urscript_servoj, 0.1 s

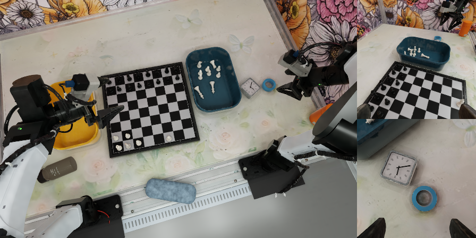R joints -48 88 58 -62 -36 -94, 236 -422 95, 41 41 -81, 70 -71 0, 71. L joints -6 72 47 -15 63 36, 282 122 219, 24 -93 -29, -97 -26 2, 91. Camera -3 14 792, 28 -8 -96, -27 -96 0
servoj([-0.8446, 1.5410, 1.0054, -1.0773, -0.6222, -1.6374]) # right
rq_move(58) # right
servoj([-0.1122, 1.2603, 0.8131, -0.2565, 1.1050, 0.6285]) # left
rq_move(3) # left

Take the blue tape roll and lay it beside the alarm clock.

servoj([-0.8465, 1.5478, 1.0081, -1.0881, -0.6195, -1.6453]) # right
rq_move(56) # right
rq_move(0) # left
